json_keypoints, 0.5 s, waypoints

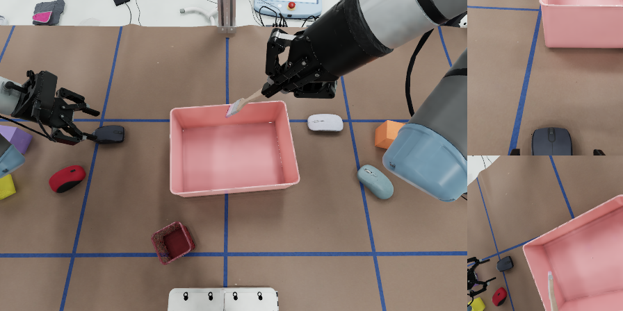R 466 -84 353, 12 50 -86, -31 -80 -51, 6. L 541 359 78, 6 -56 -83, -99 -10 0, 74. Camera 228 -18 684, 34 -1 -94, -1 -100 1
{"right": {"points": [452.3, -144.2, 456.3, 470.3, -73.5, 360.2, 462.1, -94.3, 346.8]}, "left": {"points": [534.0, 425.5, 177.4, 494.4, 353.9, 77.9, 587.4, 363.3, 78.1]}}

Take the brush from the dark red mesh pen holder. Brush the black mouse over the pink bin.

{"right": {"points": [452.3, -144.4, 456.3, 469.4, -76.0, 358.6, 463.0, -92.1, 348.3]}, "left": {"points": [535.2, 427.8, 179.4, 495.7, 356.3, 79.9, 588.6, 365.9, 80.0]}}
